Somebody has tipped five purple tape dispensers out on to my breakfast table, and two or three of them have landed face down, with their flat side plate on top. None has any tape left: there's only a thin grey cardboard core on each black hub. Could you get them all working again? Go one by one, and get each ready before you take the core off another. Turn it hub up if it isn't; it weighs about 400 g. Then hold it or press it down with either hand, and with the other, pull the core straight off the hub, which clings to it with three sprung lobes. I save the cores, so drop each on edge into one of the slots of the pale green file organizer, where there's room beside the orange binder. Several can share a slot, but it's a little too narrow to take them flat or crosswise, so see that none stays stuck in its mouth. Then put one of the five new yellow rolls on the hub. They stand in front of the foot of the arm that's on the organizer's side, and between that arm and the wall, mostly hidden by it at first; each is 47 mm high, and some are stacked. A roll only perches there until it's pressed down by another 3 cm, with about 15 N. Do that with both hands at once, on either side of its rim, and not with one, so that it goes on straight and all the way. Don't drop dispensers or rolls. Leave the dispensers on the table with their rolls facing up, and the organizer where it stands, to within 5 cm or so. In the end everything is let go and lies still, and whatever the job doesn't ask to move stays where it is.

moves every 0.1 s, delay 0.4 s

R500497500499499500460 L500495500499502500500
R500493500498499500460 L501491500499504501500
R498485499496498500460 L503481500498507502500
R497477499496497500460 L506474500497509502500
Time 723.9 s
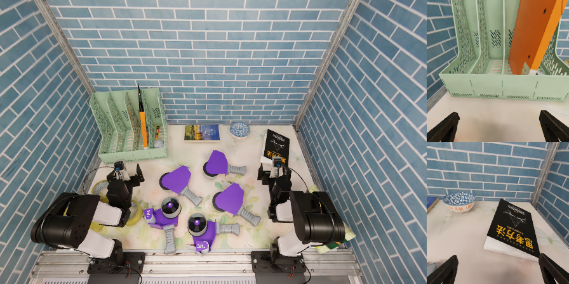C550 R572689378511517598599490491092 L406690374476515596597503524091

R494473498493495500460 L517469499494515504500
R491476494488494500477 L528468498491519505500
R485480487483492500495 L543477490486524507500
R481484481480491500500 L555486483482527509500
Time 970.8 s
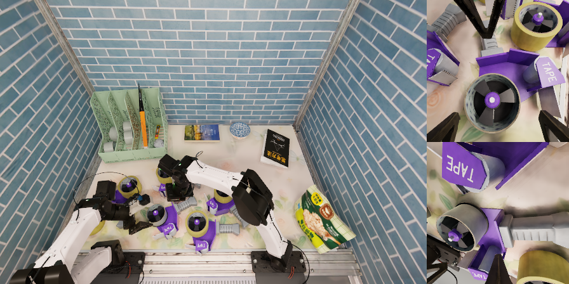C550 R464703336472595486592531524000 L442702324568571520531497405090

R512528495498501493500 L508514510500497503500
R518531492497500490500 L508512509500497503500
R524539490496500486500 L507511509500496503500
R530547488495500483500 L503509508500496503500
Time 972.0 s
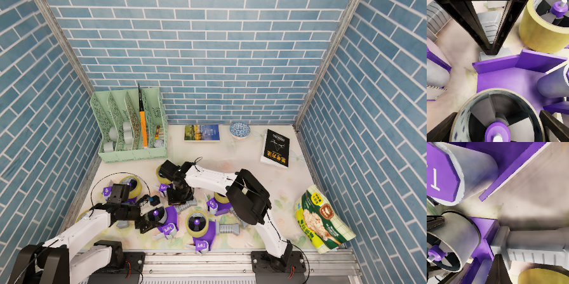C550 R464709336471595486592531524000 L447710328567571522533498406080

R535554487495500480500 L498503501500499502490
R535554487495500480500 L500497504502500500490
R535553487495500480500 L502492507504500498490
R535554487495501480500 L503484508505501498490
R535554487495501480500 L504475510506501497490
R535554487495500480500 L503467510506501497490
R535554487495500480500 L504459510506501497490
R535554487495500480500 L504455510506502496490
R536554487494501480500 L505456510506502496490
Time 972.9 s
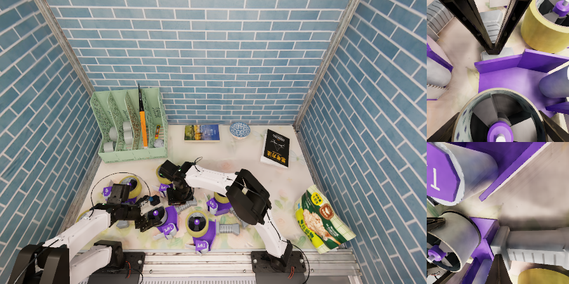C550 R464709336471595486592531524000 L447710328567571522533498406080

R536553487494501480500 L505459509507502496490
R536553487494501480500 L506464509507503495490
R536553487495500480500 L505467509507502495490
R537554487495500480500 L504476505504502497490
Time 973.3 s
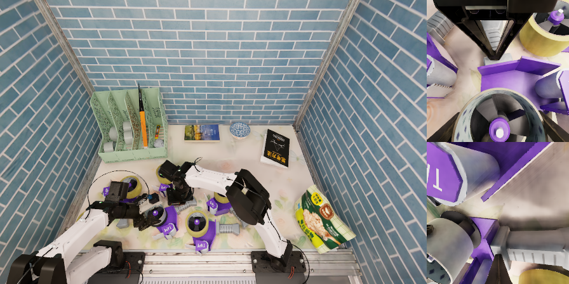C550 R463709336471595486592532524000 L446705328566572522534498406080

R537554487494500480500 L504480501502502497490
R537554487494500480500 L503479500502502497490
R537554487494501480500 L503479501502502497490
R537554487494500480500 L503479500502502497490
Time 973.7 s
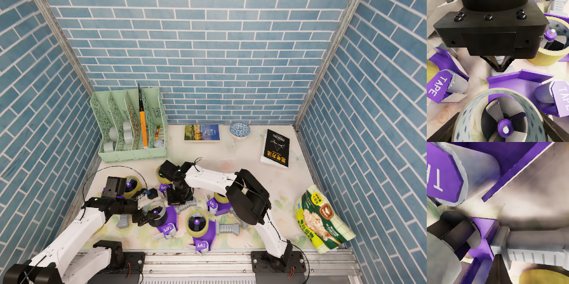C550 R463709336471595486592532524000 L447698330567569525534501406080

R537554487494501480500 L503483500502502497490
R537554487494501480500 L503485500502502497490
R536554487494500480500 L503487500502502497490
R537554487494500480500 L503487501502502497490
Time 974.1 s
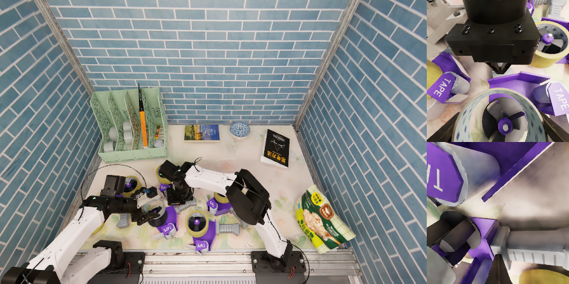C550 R463709336471595486592532524000 L447695331568569525534501406080

R536553487495500480500 L503487502503502497490
R537554487494501480500 L504486502503502497490
R537554487494501480500 L503488502503502498490
R537554487494500480500 L502493501
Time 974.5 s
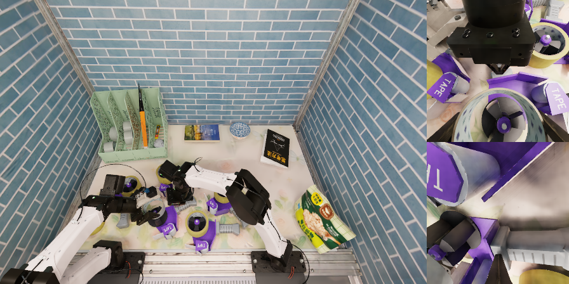C550 R463709336471595486592532524000 L447695330568570525533501406080

R537554487495500480500 L501498500
R537554487494500480500
R537554487494501480500
R537554487494501480500
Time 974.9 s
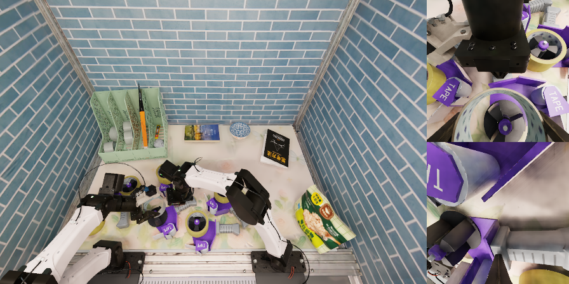C550 R463709336471595486592532524000 L448691331570567525532502405080

R537554487494500480500 L498497502497497499490
R537554487494500480500 L496494504495495498490
R537554487494500480500 L491491510491491495490
R537554487494501480500 L488490515487488493490
R531546488495500483500 L484490519483484490490
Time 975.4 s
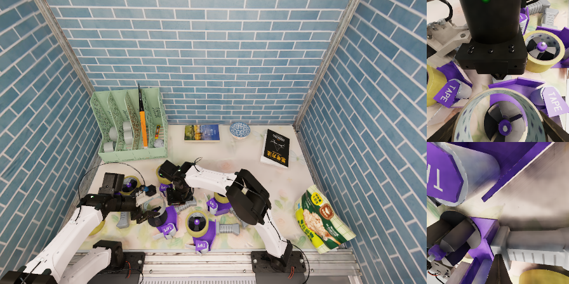C550 R463709336471595486592532524000 L448691331570567525532502405080

R526539490496500486500 L483491521480482488490
R516525494498500492500 L481492522478481487490
R505511498499500498500 L481491522478480487490
R503494499500499499500 L481491523478480486490
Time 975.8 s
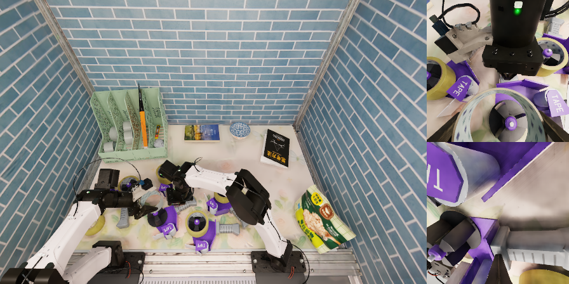C550 R463709336471595486592532524000 L444687336570566528542493410080

R501479499500498500500 L481492522477480486490
R501475498504490500500 L481493523476479485490
R500475498507481500500 L480494523476479485490
R503481494509473499514 L480495523476479485490
